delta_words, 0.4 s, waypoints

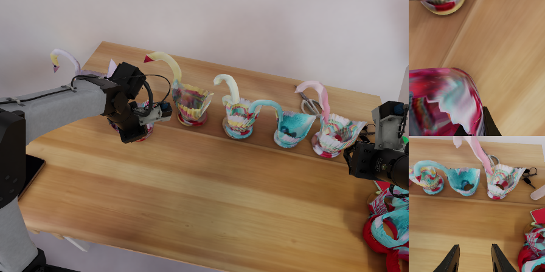R 377 454 287, 7 75 66, 100 0 -10, 39. L -120 638 439, 22 94 25, 37 16 -91, 13. Camera 715, 8 82 57, 99 -10 0

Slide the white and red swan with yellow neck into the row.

R right 0 tipaway 0 open 1 L right 3 down 1 away 65 tipaway 3 cw 12 tipleft 3 close 1
